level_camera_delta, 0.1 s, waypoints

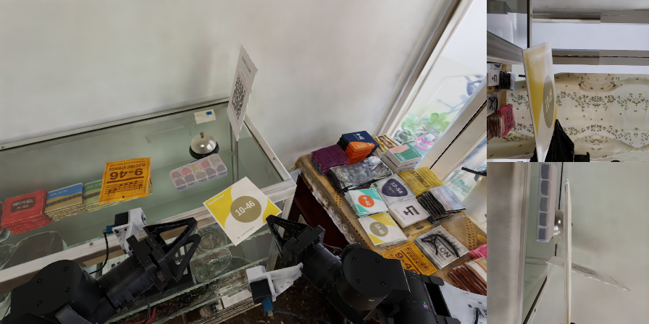R 56 414 237, -62 9 78, -11 -99 3, 3. L -89 393 203, 73 2 68, 1 -100 3, 53. Camera 862, 0 73 69, 100 0 0

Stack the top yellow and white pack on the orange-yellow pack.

R502477497503498510497 L529497520503501500501
